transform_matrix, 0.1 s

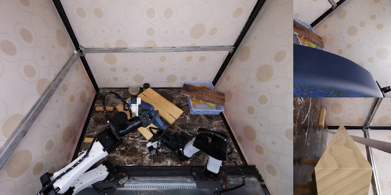R 237 47 139, 63 78 1, -1 -1 100, 19. L 210 33 381, 50 -87 0, -51 -29 81, 28. Camera -121 74 891, 65 0 -76, -1 -100 -1
right matrix: -0.778 -0.010 0.628 0.237 0.628 -0.008 0.778 0.047 -0.003 1.000 0.013 0.139; gripper: 0.019
left matrix: 0.703 -0.507 0.499 0.210 0.405 -0.291 -0.867 0.033 0.585 0.811 0.000 0.381; gripper: 0.028

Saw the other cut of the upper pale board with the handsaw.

right matrix: -0.780 0.002 0.626 0.236 0.626 0.017 0.779 0.047 -0.009 1.000 -0.015 0.136; gripper: 0.000
left matrix: 0.688 -0.423 0.589 0.203 0.503 -0.307 -0.808 0.025 0.523 0.852 0.001 0.389; gripper: 0.000
